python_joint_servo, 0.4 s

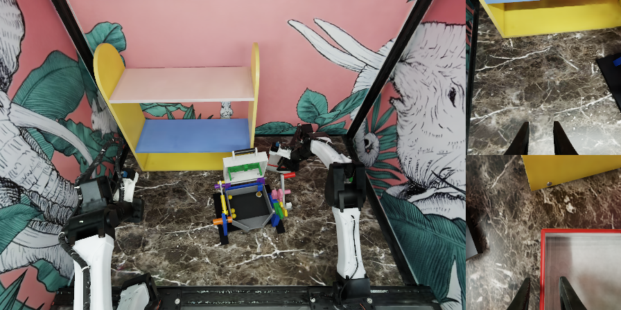R joints 4 141 121 -56 -33 -66, 514 -175 43, 13 55 -83, 96 -27 -3, 28. L joints 19 50 56 -58 15 20, 237 336 223, 64 -6 -77, -10 -99 0, 24. Camera -112 36 878, 64 0 -77, -1 -100 0
right.servo_j([0.076, 2.462, 2.105, -0.985, -0.581, -1.149])
right.gripper.move(0.028)
left.servo_j([0.330, 0.875, 0.974, -1.014, 0.262, 0.343])
left.gripper.move(0.024)

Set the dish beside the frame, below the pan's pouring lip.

right.servo_j([0.077, 2.449, 2.110, -0.994, -0.572, -1.150])
right.gripper.move(0.000)
